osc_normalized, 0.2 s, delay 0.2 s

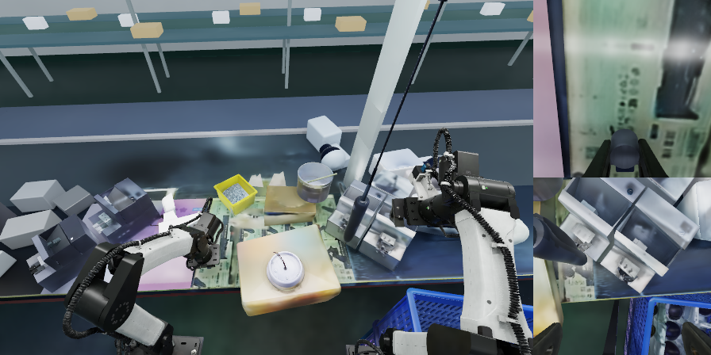R 273 -353 305, 46 -1 -89, 1 -100 1, 94. L 261 233 23, 19 2 -98, 13 -99 1, 22. Camera -129 -4 849, 70 5 -71, 5 -100 -2

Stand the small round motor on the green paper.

[0.000, 0.000, 0.000, 0.000, 0.000, 0.000, -1.00, -0.001, -0.005, 0.002, 0.000, 0.000, 0.000, 0.76]
